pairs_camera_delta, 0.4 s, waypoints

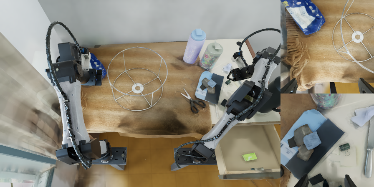R 522 -96 929, -14 12 98, 96 -23 17, 55. L -220 -66 728, 3 -1 100, 100 2 -3, 93. Camera 914, -2 -48 -88

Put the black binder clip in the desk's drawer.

R: position x=+46 y=+5 z=+97 rotation rx=+6.4 ry=-7.8 rz=-13.5 | L: position x=+0 y=+0 z=+0
